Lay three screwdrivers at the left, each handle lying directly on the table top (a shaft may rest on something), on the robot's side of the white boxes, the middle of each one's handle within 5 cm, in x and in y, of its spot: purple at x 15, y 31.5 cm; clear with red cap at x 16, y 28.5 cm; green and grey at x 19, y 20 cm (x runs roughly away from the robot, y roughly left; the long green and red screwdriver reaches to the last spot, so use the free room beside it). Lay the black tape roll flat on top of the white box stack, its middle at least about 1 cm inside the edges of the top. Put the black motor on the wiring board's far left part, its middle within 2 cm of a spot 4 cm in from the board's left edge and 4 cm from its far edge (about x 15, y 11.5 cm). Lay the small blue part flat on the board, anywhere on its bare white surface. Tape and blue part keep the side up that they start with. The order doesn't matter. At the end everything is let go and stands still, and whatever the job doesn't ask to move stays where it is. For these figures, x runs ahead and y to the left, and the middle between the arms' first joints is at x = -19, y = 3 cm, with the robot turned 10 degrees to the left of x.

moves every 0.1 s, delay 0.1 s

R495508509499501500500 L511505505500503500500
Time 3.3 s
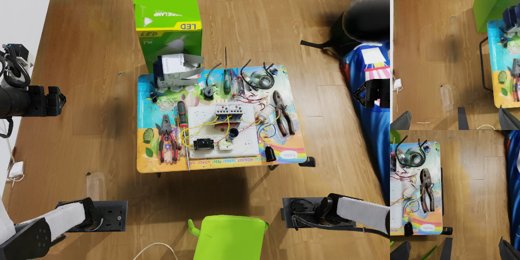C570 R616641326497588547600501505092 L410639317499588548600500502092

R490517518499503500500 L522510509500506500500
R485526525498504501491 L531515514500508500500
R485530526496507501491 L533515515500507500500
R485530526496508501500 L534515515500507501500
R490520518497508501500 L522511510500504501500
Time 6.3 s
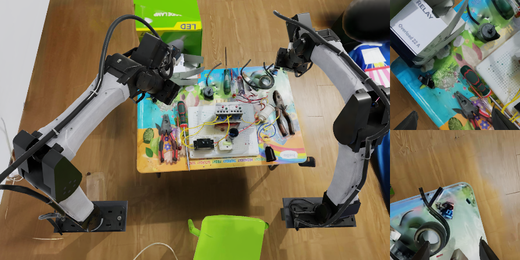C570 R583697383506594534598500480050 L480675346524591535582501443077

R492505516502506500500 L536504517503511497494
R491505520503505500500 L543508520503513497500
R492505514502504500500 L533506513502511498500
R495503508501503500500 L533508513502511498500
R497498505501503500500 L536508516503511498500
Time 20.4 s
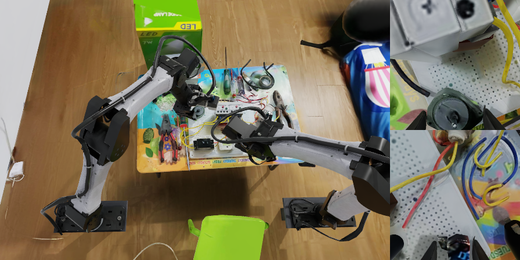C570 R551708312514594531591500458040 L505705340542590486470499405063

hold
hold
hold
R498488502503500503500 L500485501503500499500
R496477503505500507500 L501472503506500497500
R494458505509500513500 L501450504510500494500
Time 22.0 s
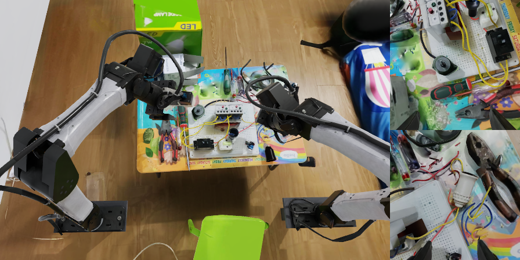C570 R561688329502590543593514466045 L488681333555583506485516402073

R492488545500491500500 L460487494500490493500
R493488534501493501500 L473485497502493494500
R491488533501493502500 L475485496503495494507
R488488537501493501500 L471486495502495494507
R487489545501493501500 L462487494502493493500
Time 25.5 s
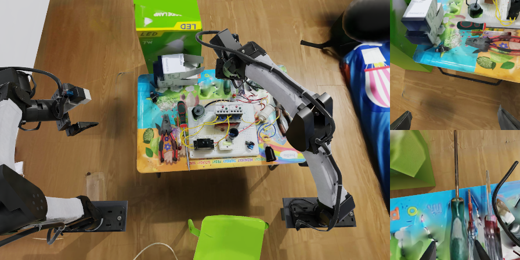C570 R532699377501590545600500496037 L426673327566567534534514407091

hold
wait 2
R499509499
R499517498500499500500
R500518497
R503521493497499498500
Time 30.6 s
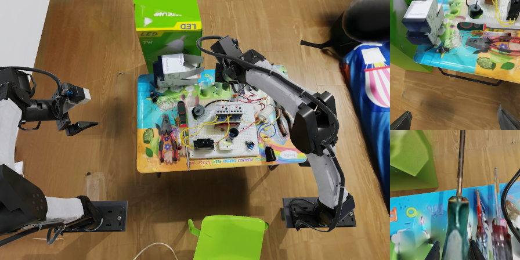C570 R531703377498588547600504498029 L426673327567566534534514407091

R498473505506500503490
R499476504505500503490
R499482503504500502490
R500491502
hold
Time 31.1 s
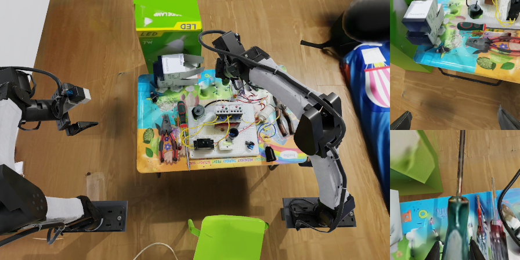C570 R530696378495585552600508498029 L426673327567566534534514407091

R501503500
R501504500
R501503500
R501504500
R500504499
R500504499
R501504499
R501504499
R500504499
R503499491500496499490
R505494484501491498490
R509482471502484497490
R508468465504479498490
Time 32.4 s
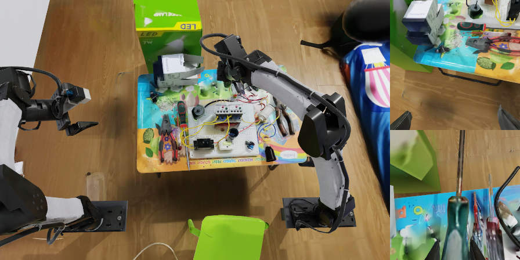C570 R532697375495585552600505501029 L426673327567566534534514407091

R504463462505475498490
R498466462505472498490
R489479466504471498490
R481488470503470498490
R475495476504470499490
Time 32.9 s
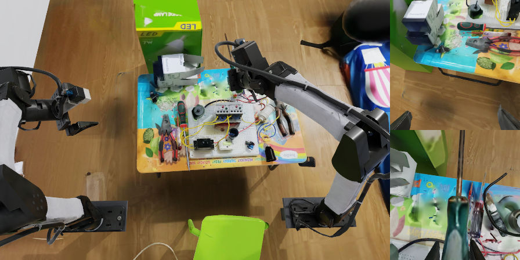C570 R535684363482580557596501529029 L426673327567566534534514407091

R472497480504470501490
R468498484504470502490
R465498486505469502490
R461499487505469503490
R459502486504469502490
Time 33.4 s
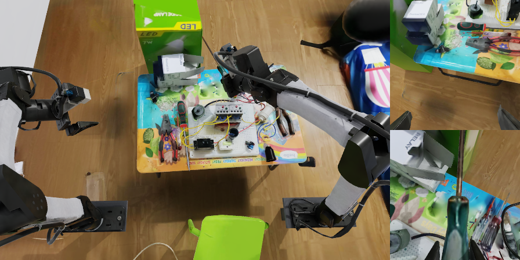C570 R527682361464575556582496558029 L426673327567566534534514407091

R458505487504469502490
R456508489504469502490
R454511491504469502490
R452509492504468503490
R452507492505468504490
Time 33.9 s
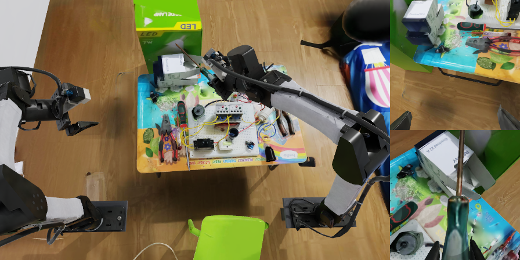C570 R515682359446570547559491580029 L426673327567566534534514407091

R453505492506468504490
R453511492506468503490
R452516493506469502490
R454527494505473499490
R457535495504477496490
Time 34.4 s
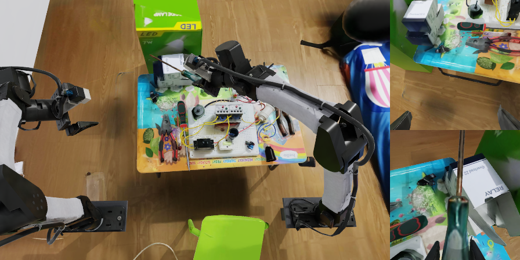C570 R500685360432565534530483594029 L426673327567566534534514407091

R461539495503481495490
R470530495502486497490
R476527496501488498490
R479524497500490499490
R480524498500491499490
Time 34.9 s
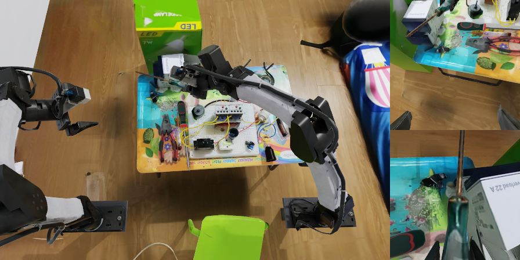C570 R491696361432568527513475596029 L426673327567566534534514407091

R482527495499491498490
R485523493498492499490
R487520494498494500490
R489517495497495501490
R489517495497495501490
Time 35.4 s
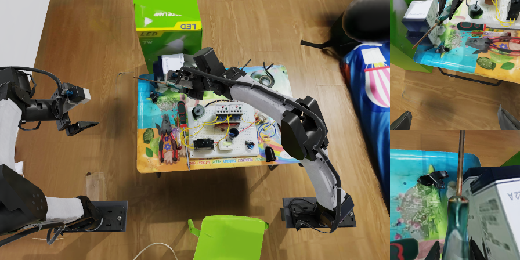C570 R488701362433570525508473596029 L426673327567566534534514407091

R489518495497496502490
R489519496497496502490
R490520495497496501490
R491520494496496501490
R490517494497496501490
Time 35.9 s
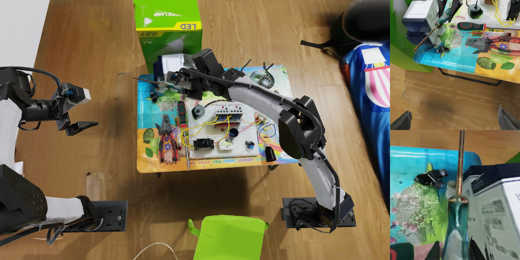C570 R487704363433570525508473596029 L426673327567566534534514407091

R491513494497496502490
R491511494497496502490
R491512493496496501490
R492513493496496501490
R493511493496496501490
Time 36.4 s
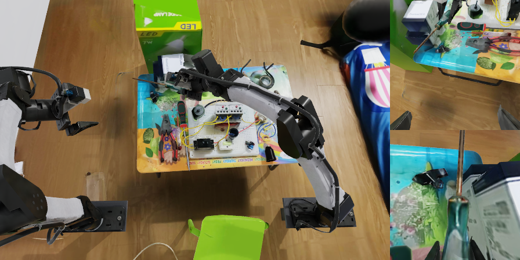C570 R487706363433570525508473596029 L426673327567566534534514407091

R494506493497497501490
R495500496
R497496498
R499497500
hold
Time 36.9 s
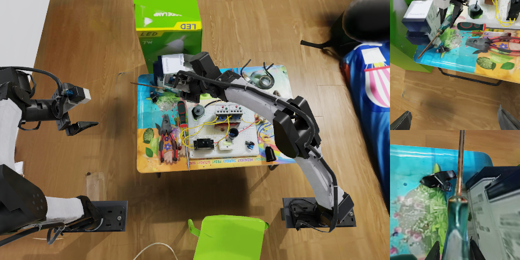C570 R485708361431569521505476597029 L426673327567566534534514407091

hold
hold
R501500501500500500514
R501500501501500500510
R501500501501500500506
R502501501
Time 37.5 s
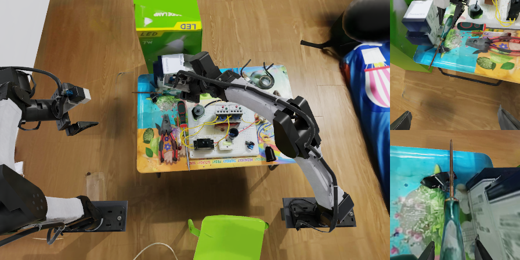C570 R485707361431569520504476597039 L426673327567566534534514407091

R502501500
R502502500
R502502500
R503490497501501501500
R503477494503501502500
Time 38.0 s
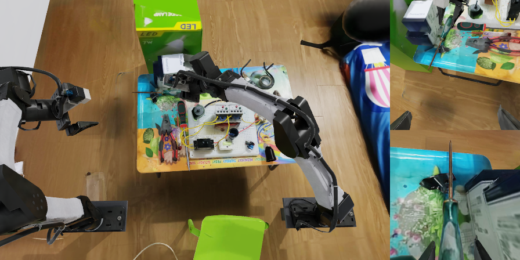C570 R484707362430569521504475597039 L426673327567566534534514407091

R507453491505501505500
R507425491509501509500
R527423495506503509500
R547439499501505507500
R563464503496506505508
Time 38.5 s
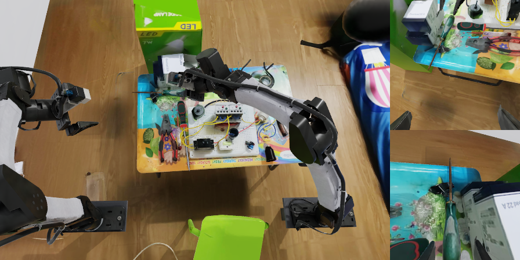C570 R489693357427564524506470595039 L426673327567566534534514407091

R573480511493508504508
R574488514493507504508
R569487513493505505500
R566487512494504505506
R566490512494503505500
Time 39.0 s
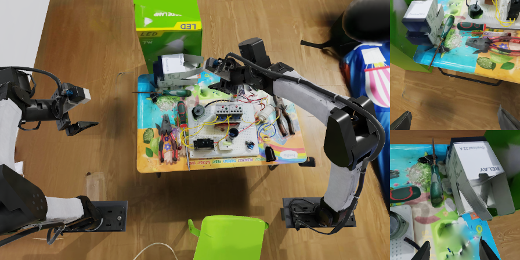C570 R521688365428564527519481596052 L426673327567566534534514407091

R566491513495503505506
R566492513495503505500
R565493513495503505506
R563494512496502505505
R558503513497502506507
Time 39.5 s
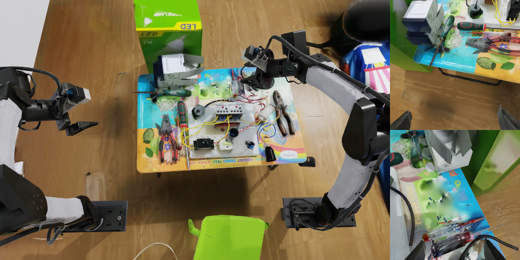C570 R547690371428565526528492596061 L426673327567566534534514407091

R554511515498502506505
R540521512497502505500
R529528508496501504500
R516522504497500503500
R510516502498499503500
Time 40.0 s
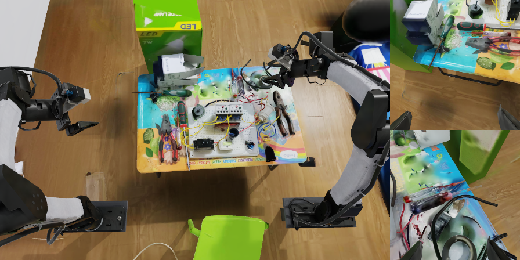C570 R567696376427563528534497594066 L426673327567566534534514407091

R507511501
R506511501
R505509501
R505507501
R504506500
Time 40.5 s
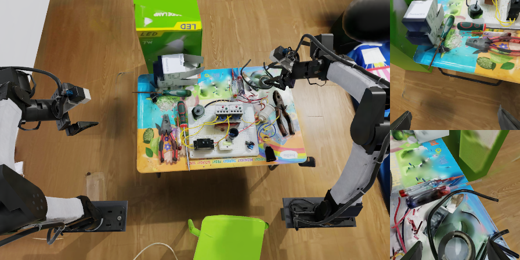C570 R568699376426562527533498594066 L426673327567566534534514407091

R504505500
R504505500
R504505500
R503505500
R502503500
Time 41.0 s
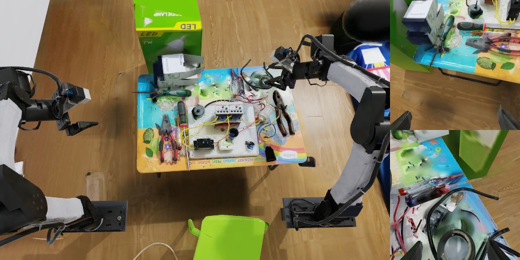C570 R569700376426561527533499594066 L426673327567566534534514407091

hold
hold
hold
R501508501499501500500
R501515501
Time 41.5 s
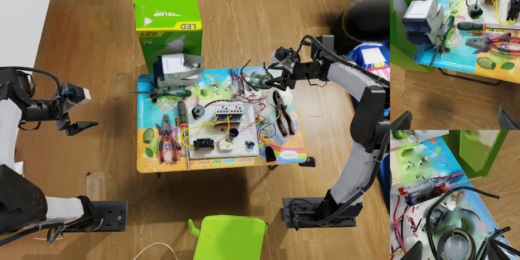C570 R569700376425561526533499594066 L426673327567566534534514407091

R501515500
R501517497
R501517496
R501519495
R501517494
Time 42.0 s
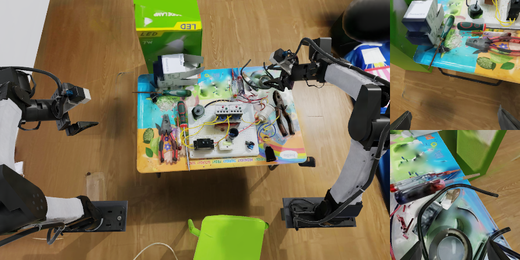C570 R569704378425560528533498594066 L426673327567566534534514407091

R501515494
R501514495
R501515495
R501516494
R501514494
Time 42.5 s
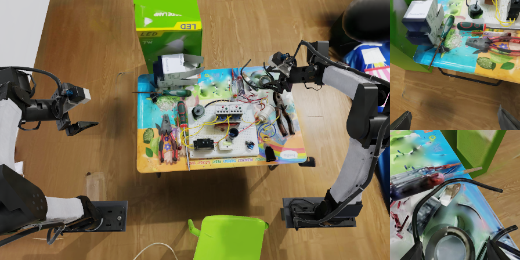C570 R569708378425561528533498594066 L426673327567566534534514407091

R500511495
R501508495
R500506495
R500506495
R500506495
R500506495
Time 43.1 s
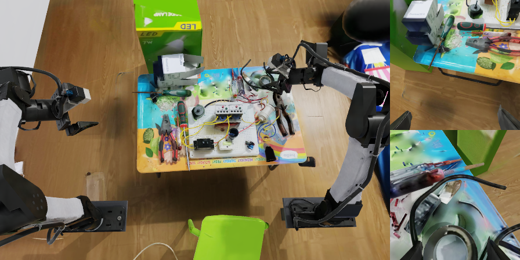C570 R569710378425561527533498594066 L426673327567566534534514407091

R501505496
R500503498
R500502499
hold
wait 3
R500500500500500500475
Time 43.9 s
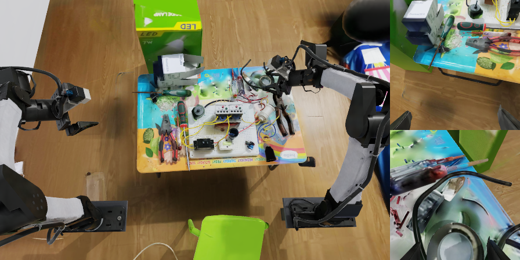C570 R570711377425561526533500594066 L426673327567566534534514407091

R500500500500500500475
R500500500500500500488
R500500500500500500488
R500500500500500500488
R500491501502500500490
R500482503504500500490
R500468505508500500490
R500454507511500500490
R500448508513500500490
R500444509514500500490
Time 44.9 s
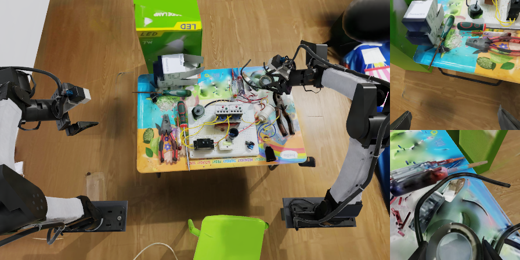C570 R570709377425561528533498594054 L426673327567566534534514407091

R500455507511500500490
R500468505508500500490
R500475504506500500490
R500476504506500500490
R500476504506500500490
R500476504506500500490
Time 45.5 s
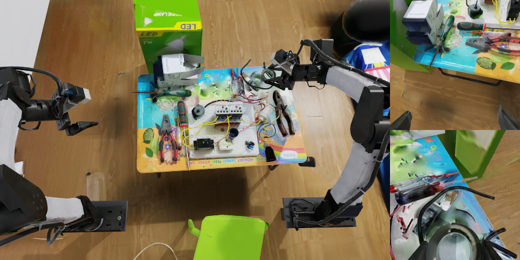C570 R569702378425559531533493594054 L426673327567566534534514407091

R500478503505500500490
R500483503504500500490
R500492502
R500498501
hold
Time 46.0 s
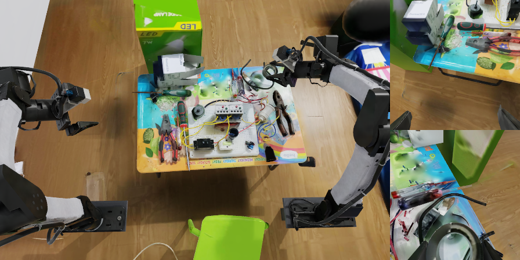C570 R569696379425557534533488594054 L426673327567566534534514407091

hold
R489495500500502500490
R478489499499505500490
R468484497498507500490
R457485491496507501490
R457489490494508501490
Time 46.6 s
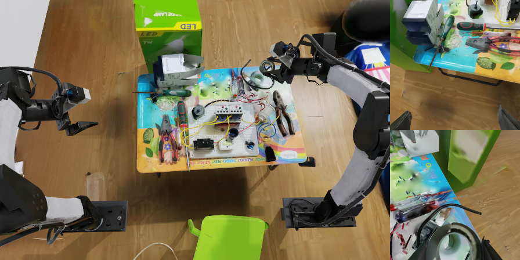C570 R564691380426556539537486592054 L426673327567566534534514407091

R461493491492510501490
R463494492493512500490
R463492493494512500490
R461492493494512500490
R461491495494512500490
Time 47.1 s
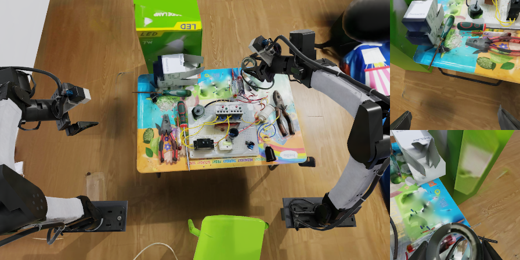C570 R546684377429556542545490589054 L426673327567566534534514407091

R461489499495513500490
R460485503498513500490
R459485504498513500490
R459491503497513500490
R458498504497513500490
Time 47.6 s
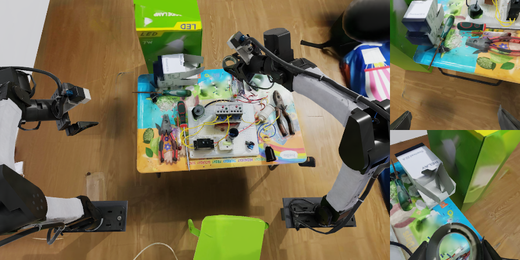C570 R529678374433557548554494584054 L426673327567566534534514407091

R458508505496513499490
R458518505494513498490
R458523506494513498490
R457521507495513499490
R457520507496513499490
